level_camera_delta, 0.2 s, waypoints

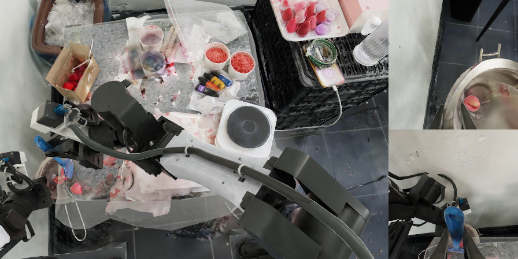R -237 513 114, -95 27 -15, -10 19 98, 16. L -358 727 75, -11 82 57, 97 -3 23, 18. Camera 682, 5 96 29, 100 -5 0

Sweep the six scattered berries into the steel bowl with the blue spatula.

R481502500499501500484 L500500500500500500482
